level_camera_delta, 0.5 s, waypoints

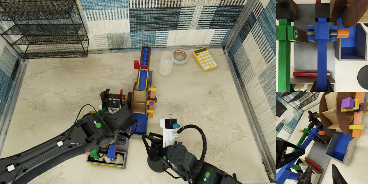R 31 678 193, -61 41 68, 75 58 32, 35. L -92 702 212, 4 95 30, 99 0 -11, 14. Camera 827, -1 87 49, 100 1 0

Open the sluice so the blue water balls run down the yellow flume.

R500500500500500500501 L500509500500500499486
